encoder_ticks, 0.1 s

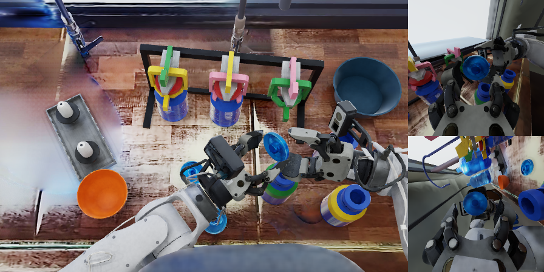R joints -72 -52 88 -105 47 39 57, 419 -133 222, 30 95 -8, -34 3 -94, 85. L joints 60 -66 -36 -111 56 5 -3, 416 -107 224, 59 -80 14, -81 -59 6, 58. Camera 166 20 893, 38 0 -92, 0 -100 0
1229,1461,3048,848,2578,2497,2697,85,2727,1294,1641,790,2689,2107,2016,58

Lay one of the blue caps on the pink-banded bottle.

1260,1426,3010,848,2567,2504,2668,85,2727,1293,1641,790,2689,2107,2016,53
